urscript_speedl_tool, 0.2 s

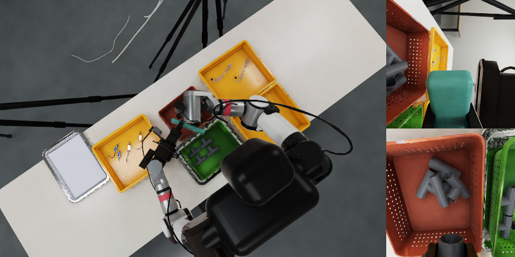R -3 1094 183, 0 100 0, 57 0 -82, 23. L -64 1079 135, 33 17 93, 7 -98 16, 28. Camera 1271, 0 99 11, 100 0 0

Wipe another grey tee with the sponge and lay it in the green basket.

speedl(in_tool([0.009, -0.003, -0.002, 0.00, 0.03, 0.03]), a=5) # right
rq_move(255) # right
speedl(in_tool([-0.086, 0.000, -0.003, 0.00, 0.00, 0.00]), a=5) # left
rq_move(255) # left
